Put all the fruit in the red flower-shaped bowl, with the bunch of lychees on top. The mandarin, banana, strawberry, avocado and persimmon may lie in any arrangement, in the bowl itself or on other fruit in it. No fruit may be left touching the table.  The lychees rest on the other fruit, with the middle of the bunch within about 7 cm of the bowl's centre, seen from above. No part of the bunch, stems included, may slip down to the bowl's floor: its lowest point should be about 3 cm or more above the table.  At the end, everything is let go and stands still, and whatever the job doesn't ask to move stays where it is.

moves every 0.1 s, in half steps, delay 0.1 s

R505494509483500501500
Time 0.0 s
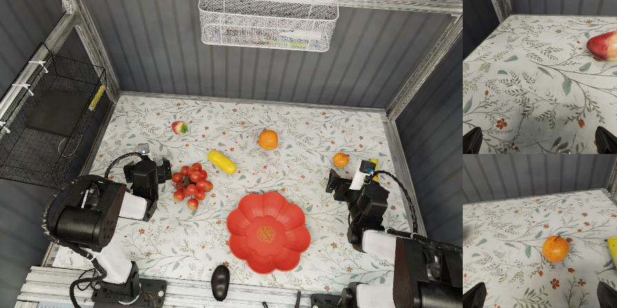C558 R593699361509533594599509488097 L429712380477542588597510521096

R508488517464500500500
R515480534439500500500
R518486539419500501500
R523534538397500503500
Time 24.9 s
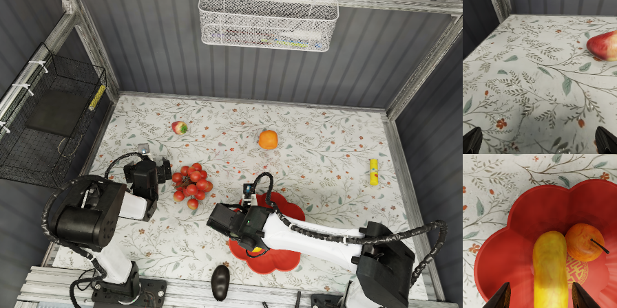C558 R517700327508587548600492497058 L429712380477542588597510521096

R555456630493474501512
R535472633494466505518
R514480640498462510512
R507496646499460511518
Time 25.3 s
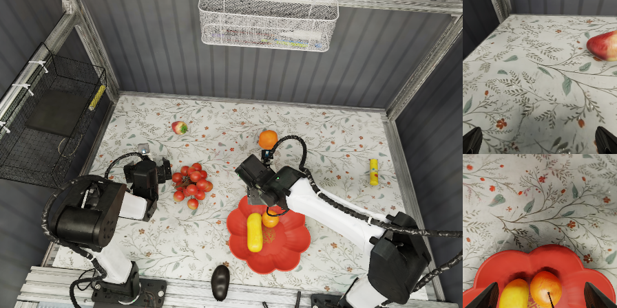C558 R529695346509589545600490501078 L429712380477542588597510521096

R508506647500460513512
R508508650503462513510
R507506653505462516500
R503510654507464515500
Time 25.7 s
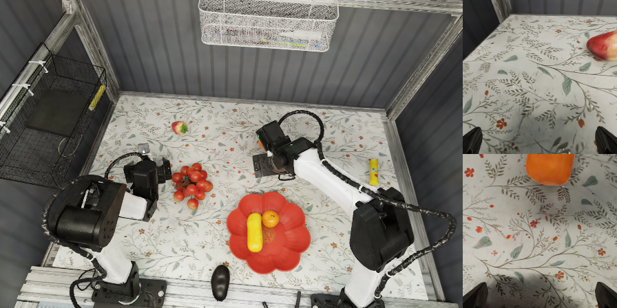C558 R537699373500590543599493514095 L429712380477542588597510521096

R503518651507464515500
R495526625507468515500
R486530598506472513500
R478516553504480512500
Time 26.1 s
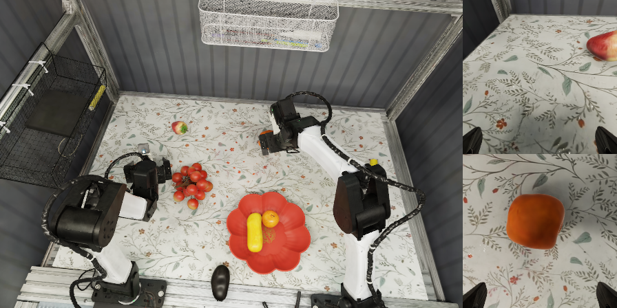C558 R542706394493590543597496524095 L429712380477542588597510521096

R473496530506484511500
R472484513506488511500
R474478513507492509500
R477478513507494509500
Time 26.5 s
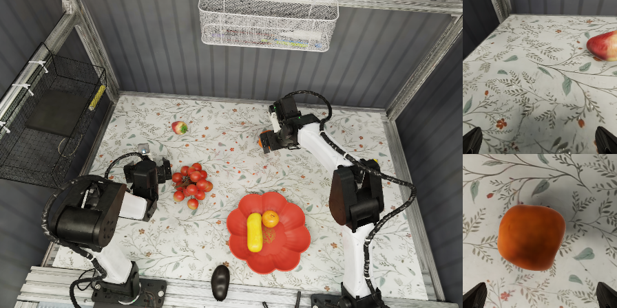C558 R541708396491590542596497528095 L429712380477542588597510521096

R477478513507496509500
R479480512506496508500
R483486508505496506500
R490492503
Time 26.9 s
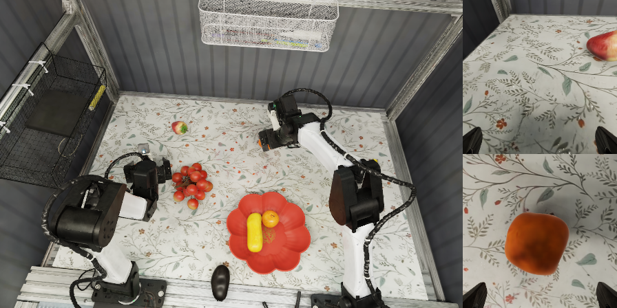C558 R539706398487589544596499529095 L429712380477542588597510521096

R494498499
hold
hold
hold
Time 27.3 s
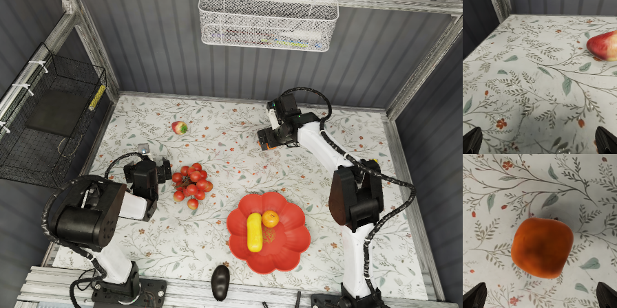C558 R538706398486588545595500530095 L429712380477542588597510521096

R498522510
R493540523
R489562534
R488578540
R489574532
R491560527
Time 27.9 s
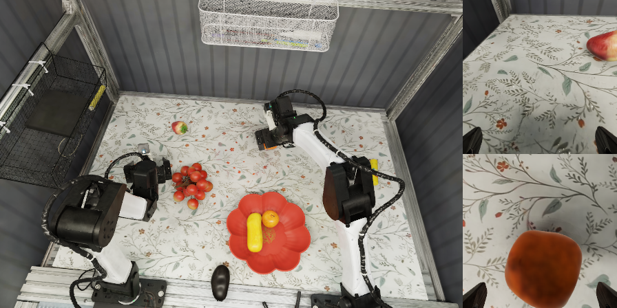C558 R537715403486589544595500530095 L429712380477542588597510521096

R493540523
R495528522
R497520515
R499516508
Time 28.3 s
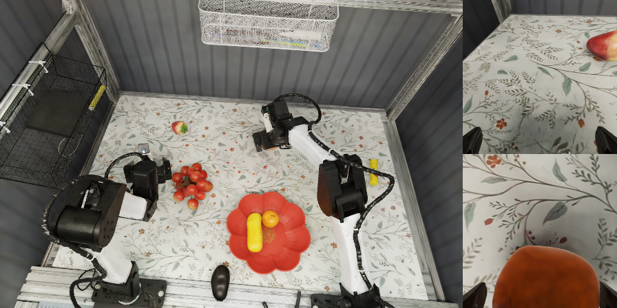C558 R536719406486588545595500530095 L429712380477542588597510521096

R501516504
R501514504
R500514503
R501514502
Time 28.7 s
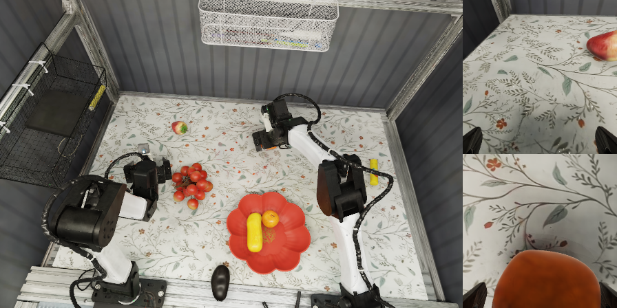C558 R536719407486588545595500530095 L429712380477542588597510521096

R503514500
R502510499
R503506500
hold
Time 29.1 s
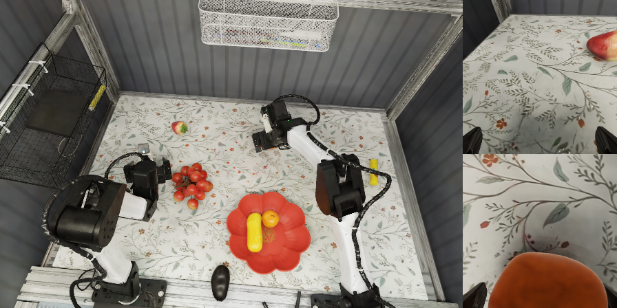C558 R536721406486589544595500530095 L429712380477542588597510521096

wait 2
R501498502500502500494
R501498502500502500494
R501498502500502500488
R502502499499502498488
